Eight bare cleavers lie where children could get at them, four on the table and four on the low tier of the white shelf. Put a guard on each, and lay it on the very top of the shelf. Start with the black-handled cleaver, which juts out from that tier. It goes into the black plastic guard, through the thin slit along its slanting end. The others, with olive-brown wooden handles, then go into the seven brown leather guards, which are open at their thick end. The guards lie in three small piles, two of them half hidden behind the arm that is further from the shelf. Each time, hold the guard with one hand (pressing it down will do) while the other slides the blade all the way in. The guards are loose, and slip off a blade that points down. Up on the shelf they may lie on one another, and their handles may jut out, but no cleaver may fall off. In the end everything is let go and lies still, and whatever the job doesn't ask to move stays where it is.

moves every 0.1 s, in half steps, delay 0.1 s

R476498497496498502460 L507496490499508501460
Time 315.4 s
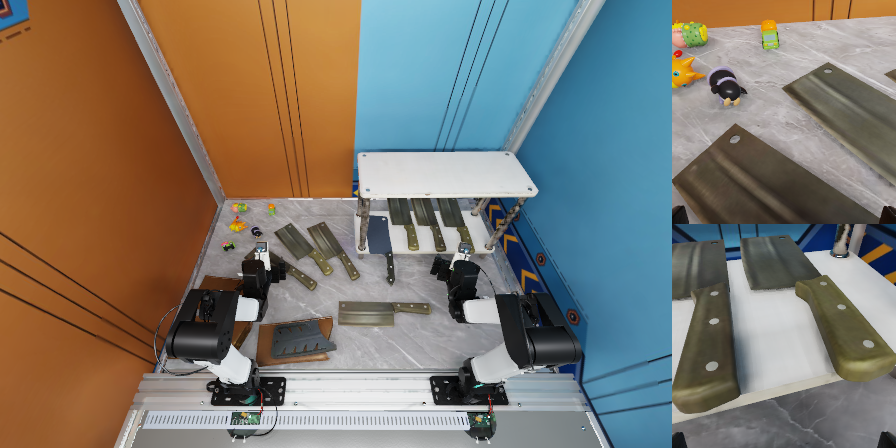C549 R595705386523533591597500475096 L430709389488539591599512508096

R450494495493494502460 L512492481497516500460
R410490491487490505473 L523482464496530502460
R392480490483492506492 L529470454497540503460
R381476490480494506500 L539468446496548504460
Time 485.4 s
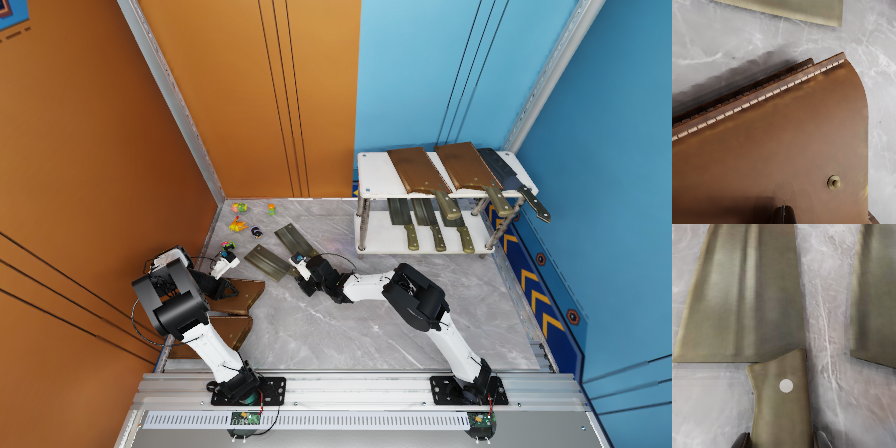C549 R458722379432555548558500581032 L411716356554583515576459449000

R499428499509516519490 L509544476486508503500
R500418500508516521490 L509544476486508503500
R500408500509514522490 L509544476487508505500
R496408504509510522490 L509544476486508503500
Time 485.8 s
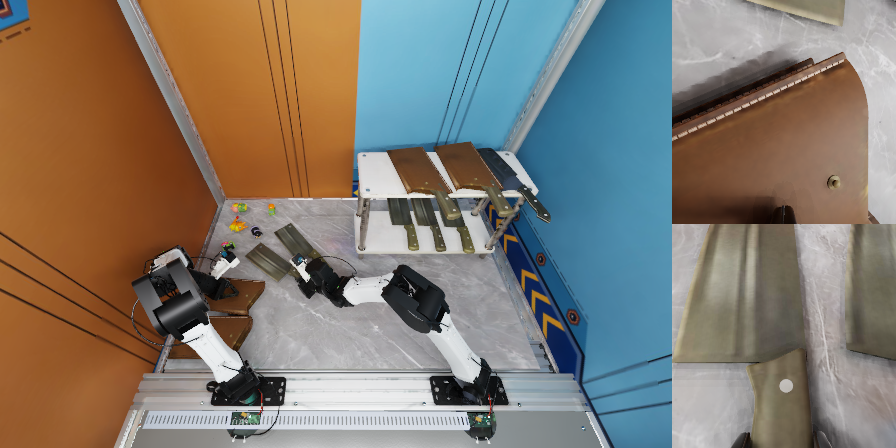C549 R459722378434554552562500578032 L411716356554583515576459450000

R495408509509508522490 L509544476486508503500
R492408512511508521490 L509544476486508503500
R492408512511506521490 L509544476486508503500
R492408512511506521490 L509544476487508505500
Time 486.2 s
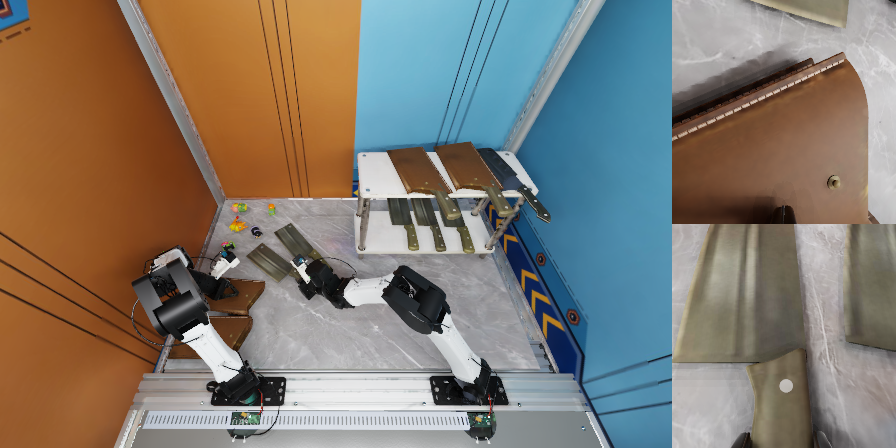C549 R459722377435554553563501577032 L411716356554583515576459450000

R491408513511506521490 L509544476486508503500
R491408513511506521490 L509544476486508503500
R491408513511506521490 L509544476486508503500
R491408513511506521490 L509544476487508505500
R491408513511506521490 L509544476487508505500
R489410512511506521490 L509544476486508503500
R488414510511504521490 L509544476486508503500
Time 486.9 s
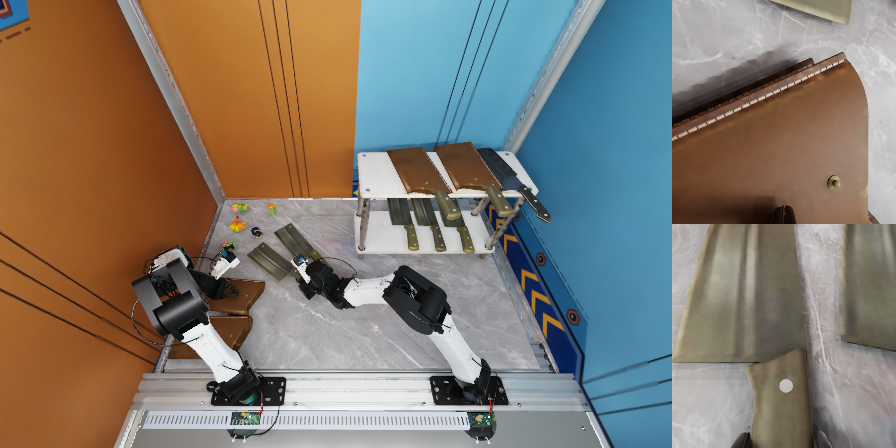C549 R459720378435553554565501576032 L411716356554583515576459449000

R488432510509502517490 L508544474486508503500
R489454506508500512490 L509544476486508503500
R492468506505500510490 L509544476486508503500
R492470506506500508490 L509544476486508503500
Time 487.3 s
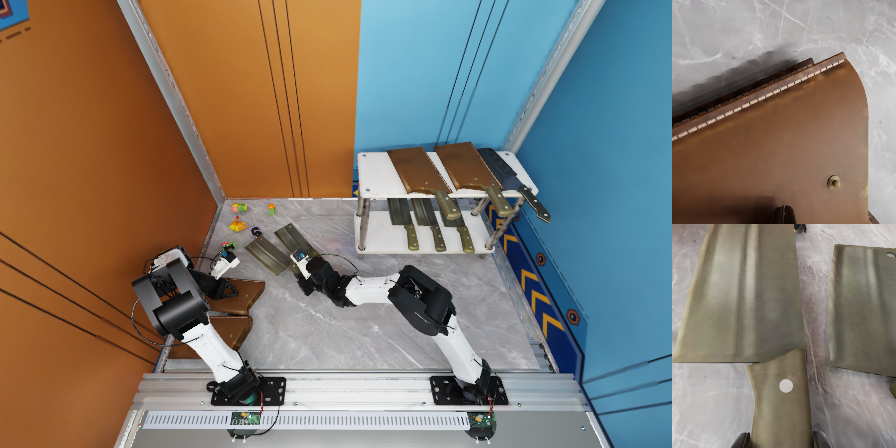C549 R459715378434550556565502576032 L411716356554583515576459450000

R492470506506500508490 L509544476486508503500
R492470506506500508490 L509544476487508505500
R492470506506500508490 L509544476486508503500
R492470506506500508490 L509544476486508503500
R492470506506500508490 L509544476486508503500
R493472504506500508490 L509544476487508505500
R493472504504500507490 L508544474486508503500
R494478503503500506490 L508544474486508503500
R496486502 L509544476486508503500
